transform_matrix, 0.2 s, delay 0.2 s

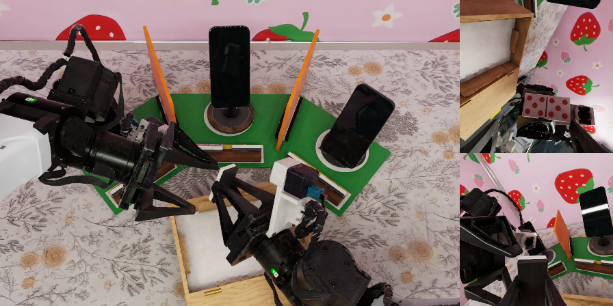R 297 11 200, 80 59 4, 53 -68 -50, 26. L 300 52 206, -14 -90 -41, 42 -43 80, 76. Camera 6 7 759, 53 0 -85, 0 -100 0
right matrix: 0.269 0.529 0.805 0.297 -0.426 -0.684 0.592 0.011 0.864 -0.502 0.041 0.200; gripper: 0.026
left matrix: 0.897 0.419 -0.142 0.300 0.056 -0.426 -0.903 0.052 -0.438 0.802 -0.406 0.206; gripper: 0.076

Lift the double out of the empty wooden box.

right matrix: 0.232 0.548 0.803 0.293 -0.478 -0.655 0.585 0.008 0.847 -0.520 0.110 0.218; gripper: 0.019
left matrix: 0.922 0.363 -0.135 0.303 0.007 -0.363 -0.932 0.031 -0.387 0.859 -0.337 0.222
